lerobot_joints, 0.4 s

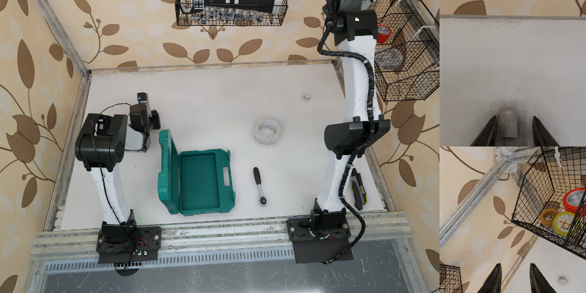R joints 2 119 149 -58 32 48, 522 -379 429, 77 -50 -40, -64 -59 -49, 28. L joints -6 119 47 43 -5 -4, 492 273 27, 88 1 -48, 1 -100 1, 38. Camera -175 31 917, 49 -3 -87, -6 -100 0
{"right_j1.pos": 1.8, "right_j2.pos": 118.5, "right_j3.pos": 148.5, "right_j4.pos": -58.1, "right_j5.pos": 32.1, "right_j6.pos": 47.9, "right_grip.pos": 30, "left_j1.pos": -5.9, "left_j2.pos": 118.9, "left_j3.pos": 47.1, "left_j4.pos": 42.6, "left_j5.pos": -5.4, "left_j6.pos": -3.6, "left_grip.pos": 40}

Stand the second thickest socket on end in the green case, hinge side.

{"right_j1.pos": 7.1, "right_j2.pos": 119.1, "right_j3.pos": 147.9, "right_j4.pos": -73.0, "right_j5.pos": 36.7, "right_j6.pos": 37.3, "right_grip.pos": 39, "left_j1.pos": -5.6, "left_j2.pos": 120.1, "left_j3.pos": 46.9, "left_j4.pos": 43.7, "left_j5.pos": -5.3, "left_j6.pos": -3.4, "left_grip.pos": 40}
